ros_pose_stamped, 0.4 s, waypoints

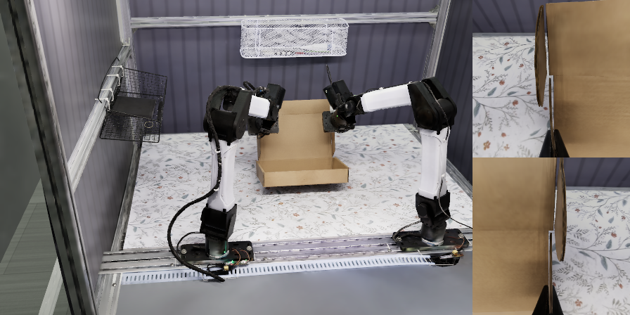R 446 -125 159, 77 -5 -64, -4 -100 3, 1. L 445 137 160, 78 7 -62, 6 -100 -4, 1. Camera -997 331 889, 86 -7 -50, -8 -100 0
right_pose: {position: {x: 0.4462, y: -0.1252, z: 0.1589}, orientation: {x: 0.904, y: -0.009, z: 0.426, w: 0.023}}
right_gripper: {position: 0.0014}
left_pose: {position: {x: 0.4447, y: 0.1370, z: 0.1600}, orientation: {x: -0.900, y: -0.019, z: -0.435, w: 0.030}}
left_gripper: {position: 0.0015}

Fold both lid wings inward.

right_pose: {position: {x: 0.4196, y: -0.1272, z: 0.1898}, orientation: {x: 0.806, y: -0.026, z: 0.591, w: 0.016}}
right_gripper: {position: 0.0000}
left_pose: {position: {x: 0.4191, y: 0.1349, z: 0.1893}, orientation: {x: -0.801, y: -0.028, z: -0.598, w: 0.017}}
left_gripper: {position: 0.0000}
